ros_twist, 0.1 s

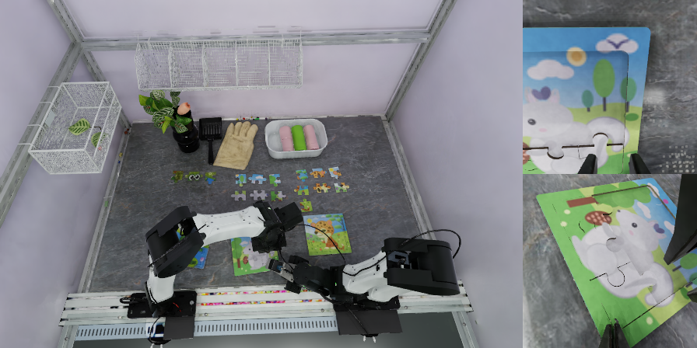R 98 -45 19, 43 67 -60, 90 -36 24, 0. L 161 -21 41, 3 -6 -100, 12 -99 6, 23. Camera -144 12 970, 53 -1 -85, -3 -100 0

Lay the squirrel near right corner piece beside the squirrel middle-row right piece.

right_twist: {linear: {x: 0.008, y: -0.008, z: 0.000}, angular: {x: 0.00, y: 0.00, z: 0.00}}
right_gripper: {position: 0.000}
left_twist: {linear: {x: 0.005, y: 0.002, z: 0.003}, angular: {x: 0.00, y: 0.00, z: 0.00}}
left_gripper: {position: 0.023}
